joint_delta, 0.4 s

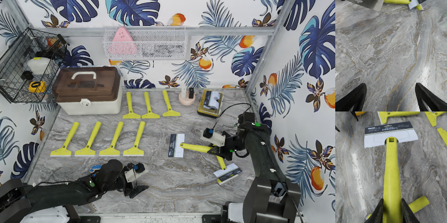R joints -11 77 60 -66 -38 -83, 254 -248 148, 21 59 -78, 96 -29 3, 27. L joints -50 71 16 19 14 11, 169 38 50, 31 -75 -59, -93 -38 0, 77. Camera -128 -61 883, 62 -1 -78, -1 -100 0

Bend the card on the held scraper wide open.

R576604509465480314473 L500500500500500500501
